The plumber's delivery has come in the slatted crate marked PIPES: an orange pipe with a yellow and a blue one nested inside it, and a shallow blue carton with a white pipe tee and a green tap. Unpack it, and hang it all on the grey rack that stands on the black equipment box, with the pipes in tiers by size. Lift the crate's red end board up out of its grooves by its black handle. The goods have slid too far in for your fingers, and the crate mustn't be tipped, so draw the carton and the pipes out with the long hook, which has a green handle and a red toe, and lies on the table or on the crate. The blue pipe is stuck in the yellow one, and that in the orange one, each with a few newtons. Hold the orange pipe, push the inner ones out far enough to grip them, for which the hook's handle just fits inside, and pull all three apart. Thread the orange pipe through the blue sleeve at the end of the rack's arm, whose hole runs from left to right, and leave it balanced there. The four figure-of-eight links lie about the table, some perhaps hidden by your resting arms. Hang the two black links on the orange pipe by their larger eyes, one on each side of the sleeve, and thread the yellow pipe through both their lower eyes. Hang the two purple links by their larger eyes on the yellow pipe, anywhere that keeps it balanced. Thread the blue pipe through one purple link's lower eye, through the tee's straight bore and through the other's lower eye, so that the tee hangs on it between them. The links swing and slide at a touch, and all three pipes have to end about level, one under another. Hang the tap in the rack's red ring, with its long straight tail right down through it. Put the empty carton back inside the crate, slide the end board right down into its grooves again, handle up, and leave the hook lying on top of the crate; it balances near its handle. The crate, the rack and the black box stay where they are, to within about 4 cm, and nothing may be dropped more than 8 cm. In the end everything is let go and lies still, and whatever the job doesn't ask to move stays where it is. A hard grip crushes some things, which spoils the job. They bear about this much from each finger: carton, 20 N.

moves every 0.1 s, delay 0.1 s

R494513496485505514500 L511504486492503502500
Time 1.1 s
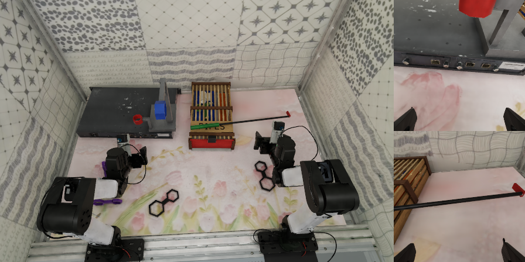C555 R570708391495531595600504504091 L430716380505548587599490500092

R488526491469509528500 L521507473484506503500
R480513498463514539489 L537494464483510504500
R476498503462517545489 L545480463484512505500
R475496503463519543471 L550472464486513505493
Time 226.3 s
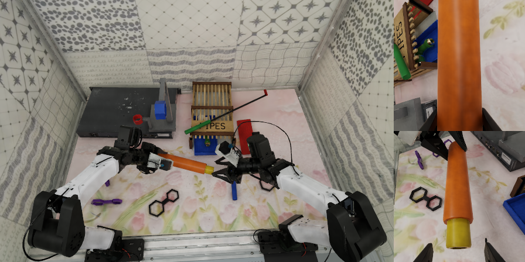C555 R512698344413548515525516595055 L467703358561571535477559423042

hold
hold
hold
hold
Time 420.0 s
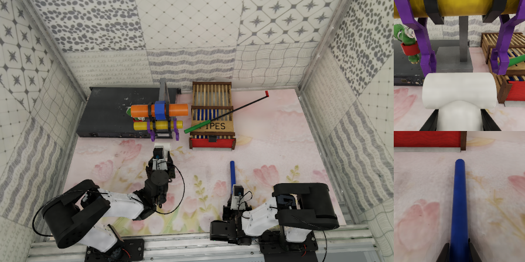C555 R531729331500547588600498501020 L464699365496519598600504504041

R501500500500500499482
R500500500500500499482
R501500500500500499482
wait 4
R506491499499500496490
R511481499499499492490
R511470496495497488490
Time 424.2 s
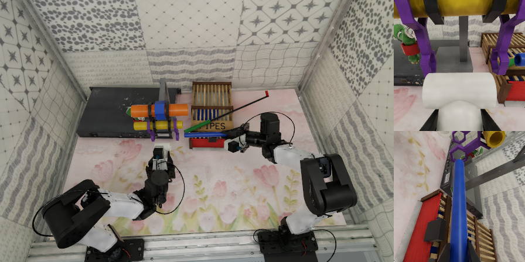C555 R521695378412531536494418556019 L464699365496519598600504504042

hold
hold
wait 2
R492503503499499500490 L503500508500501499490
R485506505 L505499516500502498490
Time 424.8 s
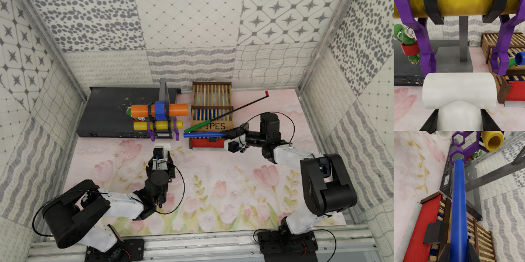C555 R521695378412531535494418556019 L464699365496519598600504504042

R485505505500499501490 L506499515
R492499508 L503500516
R499493510504502500490 L503501515
R502493510503503500490 L502502516499501500490
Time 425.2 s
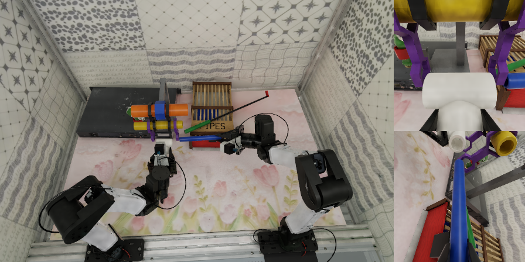C555 R517698377410531531492419558019 L466698370497519598600501503042

R502494509503503499490 L502502512
R502494509503503499490 L501502509
R502494508503502499490 L500503509
R501495506 L500504510499500501490
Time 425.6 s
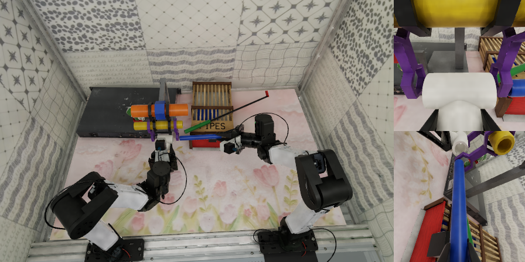C555 R517697378411531533493418557019 L466698373497519598600500503042

R501497504 L500503511
L500502511
L499502509
L499502506
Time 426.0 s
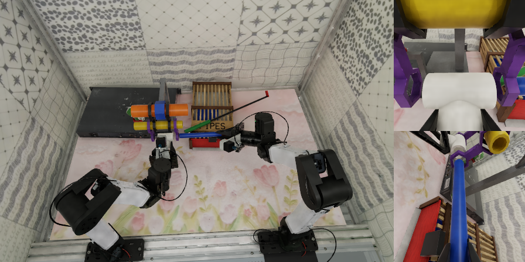C555 R517696379411530534493418556019 L466698376496519598600500504042

L500503503
L499503502
L499502502
L499502502
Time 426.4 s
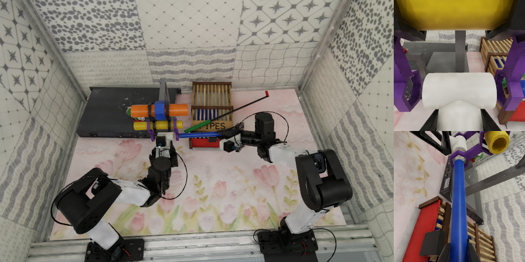C555 R517696379411530534493417556019 L466698376497519598600501503042

hold
hold
hold
hold
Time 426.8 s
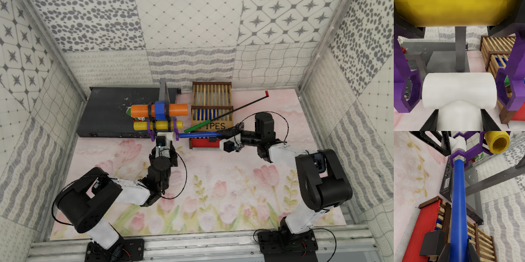C555 R517696379411531534493417556019 L466699377497520598600501503042

hold
R497500500 L499499500500499499490
R494500501 L499499501
R494499501499501501490 L499499501500498499490
R491500500
R490499500
R490499500 L498502499
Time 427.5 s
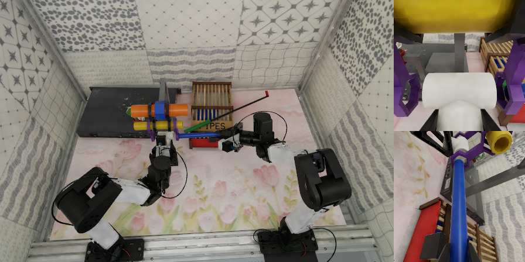C555 R515697379411531534493418557019 L466698377497519598600501503042

R493498501 L498502499
R496498501 L498502499
R498497501 L499502499
R498497501 L500502499
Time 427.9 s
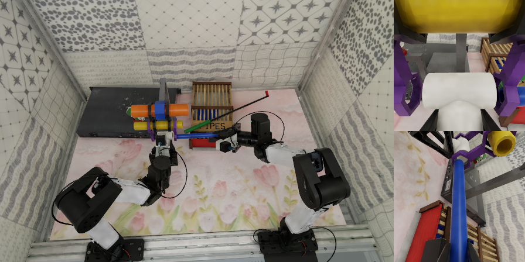C555 R514697379411531534493418557019 L466698377496519598600500504042

R498497501
R498497501
R498498500
hold
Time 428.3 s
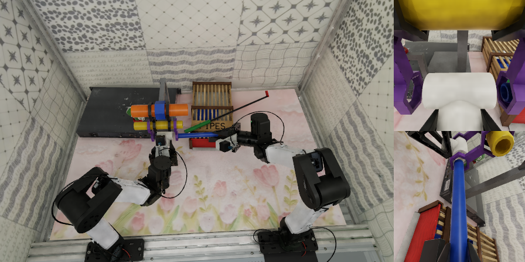C555 R513697379411531534494418557019 L465699377495520598600501505042

hold
hold
hold
R500502499
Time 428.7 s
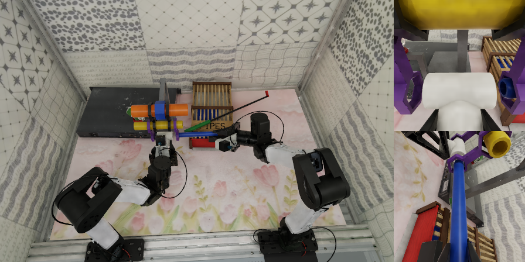C555 R513696379411530535494418557019 L465699377495520598600501505042

R500502499
R501502499
R501502499
R500502499
R500502499
R500502499
R501502499
R501502499
R500502499
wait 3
R497501499
R494500499
R493500499
R492500500
R492499502
R492499502
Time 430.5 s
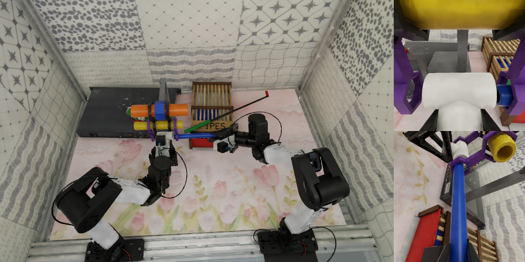C555 R511697378411530534493418557019 L465699377495520598600501505042

R491499503
R491498503
R490498504
R492498503
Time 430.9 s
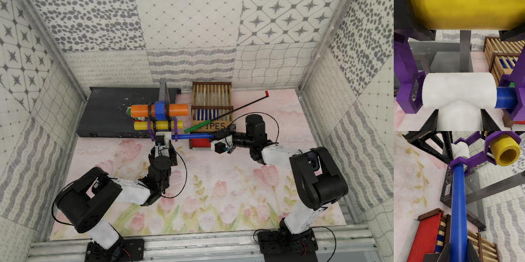C555 R509697378411530534493418557019 L464699377493520598600501507042

R494498503 L503500500
R495498503 L504500499
R496498503 L505500499
R496498503 L505500499
R496498503 L504500499
R496497503 L504500499
R500500500 L505500499
